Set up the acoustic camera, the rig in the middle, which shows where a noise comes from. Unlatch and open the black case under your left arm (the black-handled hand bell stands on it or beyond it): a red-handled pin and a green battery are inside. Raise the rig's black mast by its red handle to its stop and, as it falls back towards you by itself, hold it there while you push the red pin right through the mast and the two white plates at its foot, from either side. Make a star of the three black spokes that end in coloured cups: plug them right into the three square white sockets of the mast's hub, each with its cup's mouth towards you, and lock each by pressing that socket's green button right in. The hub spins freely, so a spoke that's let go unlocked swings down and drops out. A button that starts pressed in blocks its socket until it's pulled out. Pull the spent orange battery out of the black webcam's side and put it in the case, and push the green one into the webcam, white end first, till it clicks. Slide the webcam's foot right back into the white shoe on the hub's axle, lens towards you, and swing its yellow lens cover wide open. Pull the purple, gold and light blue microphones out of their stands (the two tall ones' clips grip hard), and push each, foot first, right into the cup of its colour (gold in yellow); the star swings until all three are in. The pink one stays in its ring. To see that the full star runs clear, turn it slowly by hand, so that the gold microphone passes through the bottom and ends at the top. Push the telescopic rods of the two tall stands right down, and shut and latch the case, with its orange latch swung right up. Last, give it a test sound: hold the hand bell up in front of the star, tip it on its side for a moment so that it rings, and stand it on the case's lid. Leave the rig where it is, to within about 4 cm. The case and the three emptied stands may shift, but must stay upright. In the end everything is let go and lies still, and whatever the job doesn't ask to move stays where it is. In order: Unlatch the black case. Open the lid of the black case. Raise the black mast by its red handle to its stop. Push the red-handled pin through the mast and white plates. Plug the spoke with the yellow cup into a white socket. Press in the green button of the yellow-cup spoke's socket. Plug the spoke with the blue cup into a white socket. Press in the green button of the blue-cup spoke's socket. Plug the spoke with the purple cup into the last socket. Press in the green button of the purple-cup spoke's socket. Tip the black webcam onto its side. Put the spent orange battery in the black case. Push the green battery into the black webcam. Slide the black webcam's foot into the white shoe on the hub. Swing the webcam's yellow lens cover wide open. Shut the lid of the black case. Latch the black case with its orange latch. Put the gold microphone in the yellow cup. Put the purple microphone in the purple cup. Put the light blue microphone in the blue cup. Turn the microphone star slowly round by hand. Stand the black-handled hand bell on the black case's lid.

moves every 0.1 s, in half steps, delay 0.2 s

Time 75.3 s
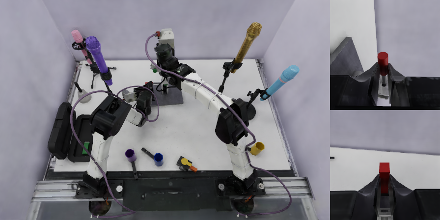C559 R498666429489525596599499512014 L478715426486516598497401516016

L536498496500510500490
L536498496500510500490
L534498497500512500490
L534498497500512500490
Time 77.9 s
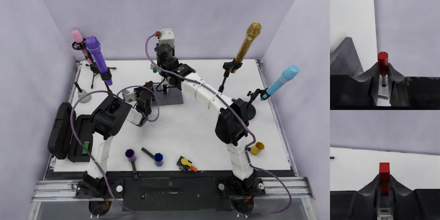C559 R498666429489525596599499512014 L479715426487516598497401516016

L486498496
L487498498
L492496499
L496492501
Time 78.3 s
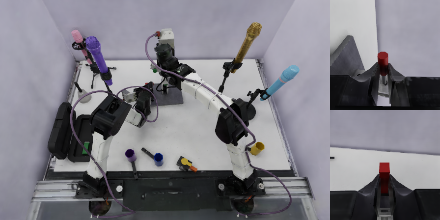C559 R498666429489525596599499512014 L478716425489517598497401517016

L496492501
L497492503
L493490498503490503490
L488490495501482504490
L488490495501482504490
L489490496501486504490
L499490496500492503490
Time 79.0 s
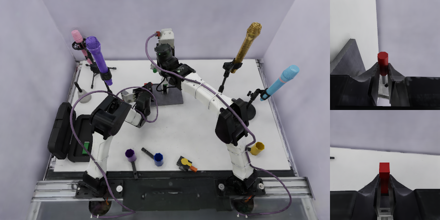C559 R498666429489525596599500512014 L476716425484516597497401516016

L503490497
L506490498
L506490498
L507488499
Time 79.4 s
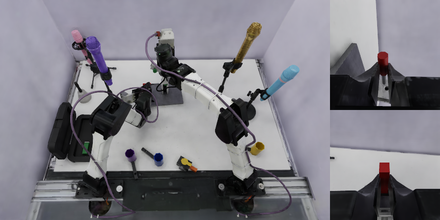C559 R498666429489525596599500512014 L475717425481517597498401517016

L506488500
L501490502
L500494503
L500498503
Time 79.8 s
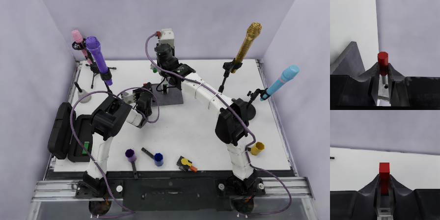C559 R498666429489525596599500512014 L476715424480517597498401517016

L501498504
L501496504
L501496504
hold
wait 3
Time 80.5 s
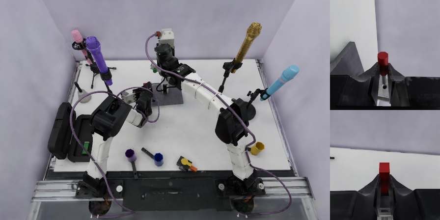C559 R498666429489525596599500512014 L476715425480516597498401516016

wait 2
L510502499
L518502500
L524502501
L527506501
L524514498
L523518499
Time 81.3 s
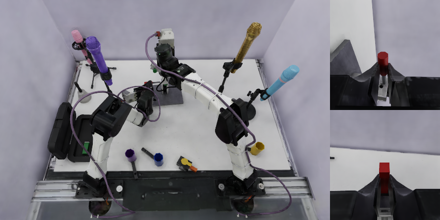C559 R498666429489525596599500512014 L478713426480515597498401515016

L529518497
L534520497
L533524496496506498490
L533524496497508497490
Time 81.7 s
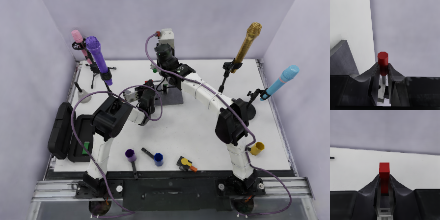C559 R498666429489525596599500512014 L478712426476515596498401515016

L532526494497510497490
L533526493497510497490
L533526493497510497490
L532526494497510497490
L532526494497510497490
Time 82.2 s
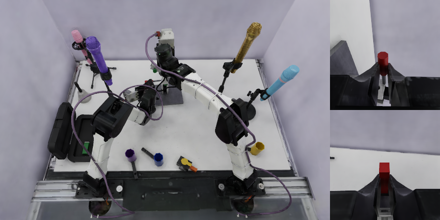C559 R498666429489525596599500512014 L478712426475514596499401515016

L530524495497510497490
L530518493497512500490
L529514494496512501490
L528512492495512504490
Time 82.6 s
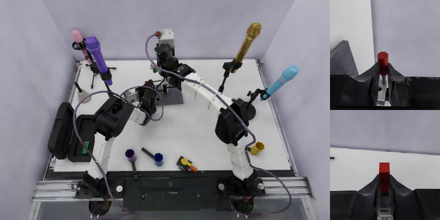C559 R498666429489525596599500512014 L478713427474514595496401513016

L528510492495512504490
L528510492495512504490
L528510492495512504490
L528510492495512504490
L528510492495512504490
L528512492495512504490
L528510492495512504490
L528510492495512504490
L528510492495512504490
L516508494497510503490
L508508494497508503490
L502506496498506501490
L500506494498506501490
L496504495
L490504495498504501490
L486502496
L481502496500502500490
L476502497
L476502497
L477502498
L477500498
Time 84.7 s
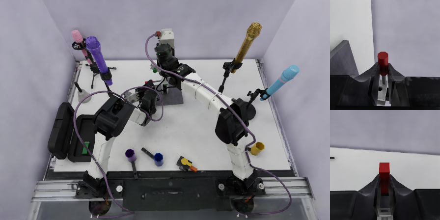C559 R498666429489525596599500512014 L478713426474514596496401513016

L477500498
L477500498
L477500498
L479500497
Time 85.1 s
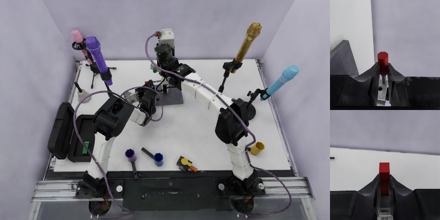C559 R498666429489525596599500512014 L478713426475514596495401513016

L479496500
L480492501501492502490
L480486504501490502490
L480486504501490502490
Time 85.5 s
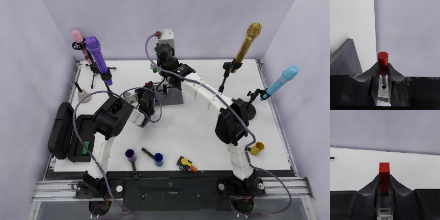C559 R498666429489525596599500512014 L478715426479516597496401515016

L481486503501490502490
L483486501501492502490
L487488500503492500490
L490490501503494500490
L490496501501494502490
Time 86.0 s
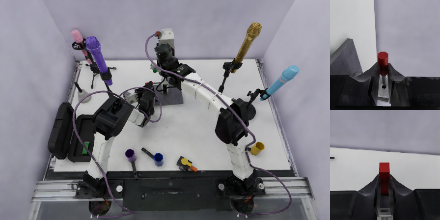C559 R498666429489525596599500512014 L478714426479515597496401515016

L492500499
L493500501
hold
hold
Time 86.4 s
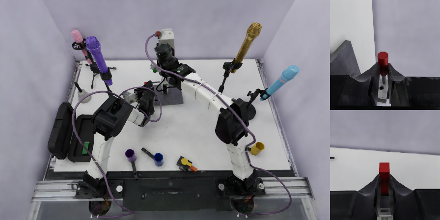C559 R498666429489525596599500512014 L477714426476514596496401514015

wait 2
L500504497497504500490
L501508492496510501490
L499510490496510501490
L502508493496510501490
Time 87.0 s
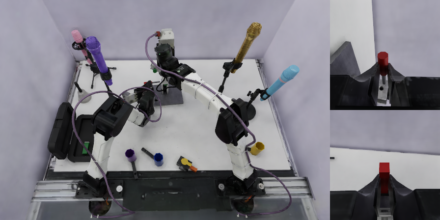C559 R498666429489525596599500512014 L477714425476515596497401514015

L504504499497508500490
L508500501499508498490
L507500499499506498490
L506500500499506498490
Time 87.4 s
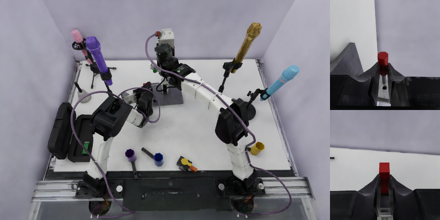C559 R498666429489525596599500512014 L476715424477516596498401516015

L504502499
hold
L502504499
hold
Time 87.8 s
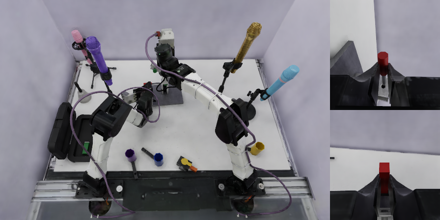C559 R498666429489525596599500512014 L476715424480516597497401516015

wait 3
L508502501
L517500501
L525500502
L531498505
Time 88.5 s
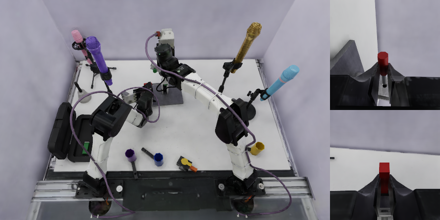C559 R498666429489525596599500512014 L477715424480517597498401517015

L532494507
L533492508
L531496508
L528502508
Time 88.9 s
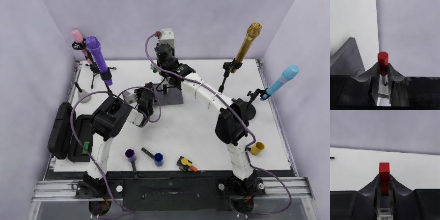C559 R498666429489525596599500512014 L479715424481517597498402517015

L526502506
L524502506
L521502506
L521502506505500496490
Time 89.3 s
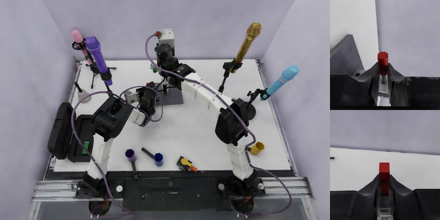C559 R498666429489525596599500512014 L480714425480518596499402518015

L521504506505500496490
L518504506505500496490
L511502504
hold
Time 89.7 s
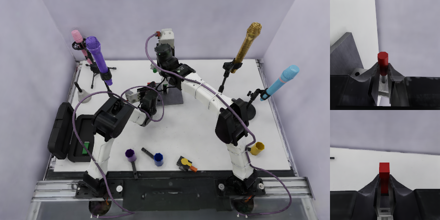C559 R498666429489525596599500512014 L483715425481517597499402518015

L494502502
L493502501
L493500501
L493500501
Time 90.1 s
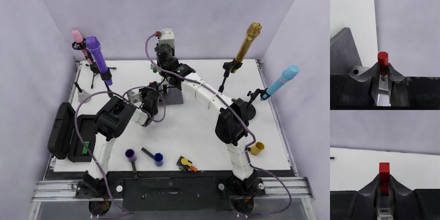C559 R498666429489525596599500512014 L484715425481516597498401516015

L496502501
L496500501
L506500500
L516502500
L524500501
L524500503498500501490
L524500503
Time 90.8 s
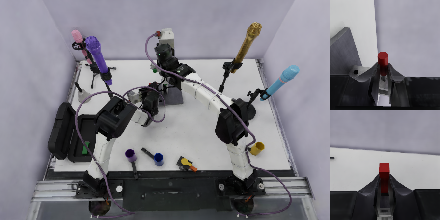C559 R498666429489525596599500512014 L485715425480516597498401516015

L521500503
L524500503
L527500504
L521500503498504501490
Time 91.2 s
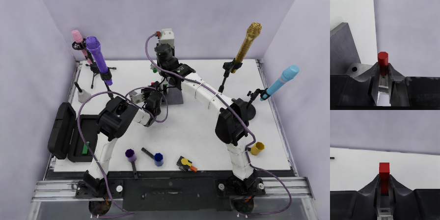C559 R498666429489525596599500512014 L487715425480516597498401516016

L515500503
L510500502
L510500502
L508500501
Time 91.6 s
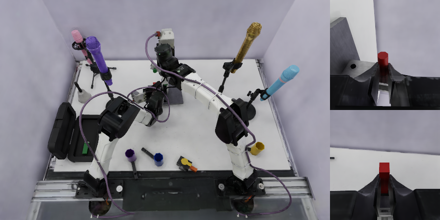C559 R498666429489525596599500512014 L489715426480516597498401516016

L508500501
L508500501
L507500502
L507500502
L506500500
L504500502
L504500502
R500500500500500500540 L503500500498502501521
R500500500500500500540 L503500500498502501521
R500500500500500500540 L503500500500502500519
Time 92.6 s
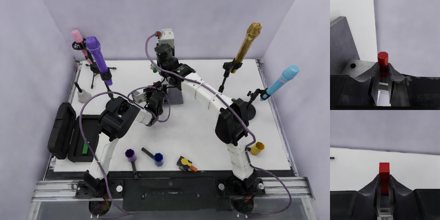C559 R498666429489525596599500512016 L489715426480516597498401516016

R500484503505502503521 L499508496
R500470503508502506516 L500510494
R500468503508502506510 L500510494
R500470503508502506500 L500510494
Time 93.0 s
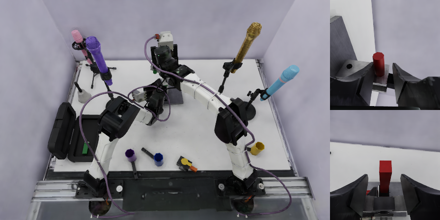C559 R498670429489529595599497512069 L490713427480515597498401515035

R501470504508502506500 L499510496
R500470503508502506500 L499510496
R504466473507502505500 L504506473
R508462444505502503500 L507502452
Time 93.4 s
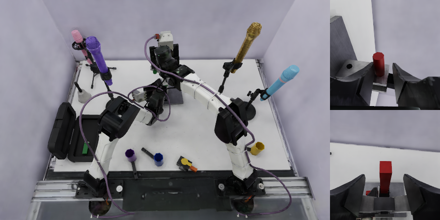C559 R498669429489528595599498512070 L490713426480515597498401515035

R518452419 L510496437
R525432406503500503500 L511472436503496497500
R526430423502502506500 L508470444502494499500
R543432440498504504500 L503464466505492496500
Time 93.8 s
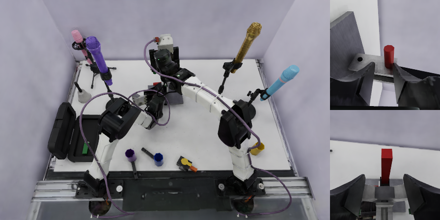C559 R498666421488527596599497513070 L491718419483518597500402518036

R555444454491506502500 L497460487506492495500
R563456454486506496500 L480462498507488496500
R554470462485506494500 L477466501507488496500
R562464456485504497500 L477466501507488496500
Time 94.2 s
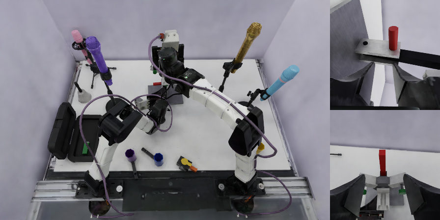C559 R502654413487525596599501513070 L495717415487519597501402519036

R575462450483506499500 L477466501507488496500
R592464441480506501500 L480466501507488496500
R578468450483506501500 L484472503505490496500
R575490447481504503500 L488486502503494497500
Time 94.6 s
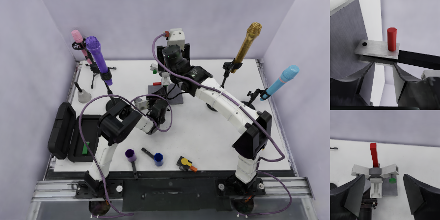C559 R510650407490531595599500511070 L494715414484517597500402517036

R571518445477504501500 L494500502
R579540439470504499500 L497508500
R570546446472504498500 L500510500
R570546443472504498500 L500510500
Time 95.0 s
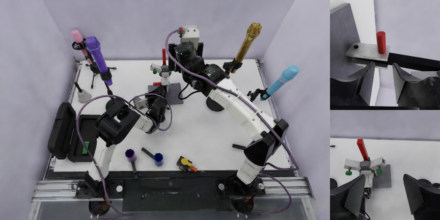C559 R520647401492535593600503508070 L493712415482515597498401515036

R570552441470504499500 L500508500
R578558434467504499500 L500508500
R567550443473504499500 L500508500
R567546440473504499500 L500508500
